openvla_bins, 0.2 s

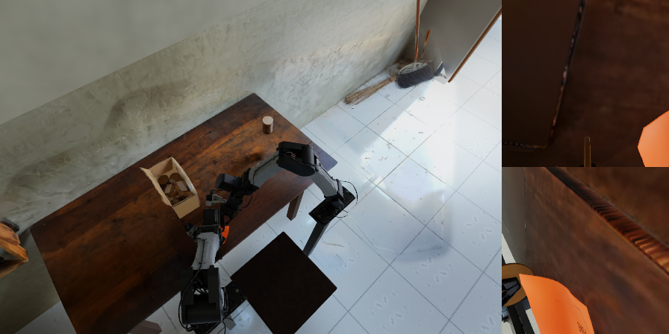R -116 241 1194, -42 90 12, 29 0 96, 0. L -161 320 1124, -16 44 88, 59 -67 45, 2. Camera 1147, 0 -54 -84

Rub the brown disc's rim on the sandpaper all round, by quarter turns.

128 128 128 128 127 128 0 128 129 127 127 128 128 0
